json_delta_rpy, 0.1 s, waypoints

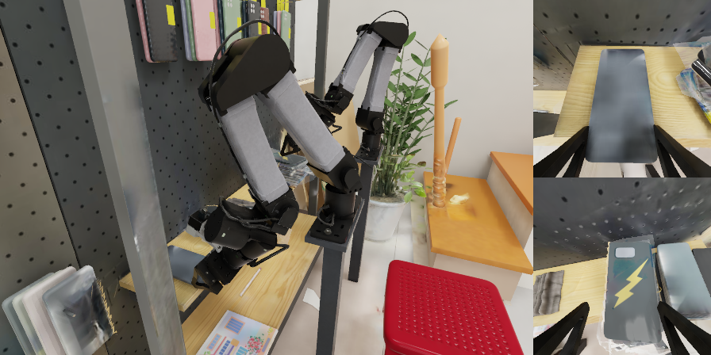R 259 -130 134, 71 -7 -70, -17 -98 -8, 91. L 239 410 18, 74 0 -67, 1 -100 1, 81. Camera -101 809 448, 40 -83 -39, -90 -43 -1

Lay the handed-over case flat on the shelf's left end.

{"right": {"position": {"x": 0.1, "y": 0.9, "z": 0.0}, "rotation": {"roll": 0.5, "pitch": -0.1, "yaw": 0.4}, "grip": 1.00}, "left": {"rotation": {"roll": 0.3, "pitch": -0.4, "yaw": -0.4}, "grip": 0.78}}
